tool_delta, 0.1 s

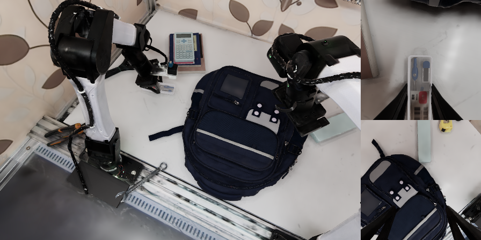R 302 521 307, 36 93 11, 33 -1 -94, 93. L -85 692 535, 40 92 -7, -17 0 -99, 39. Camera 706, 0 87 49, 100 0 0

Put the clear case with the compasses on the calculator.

R500500500500500500501 L511498476499499499494
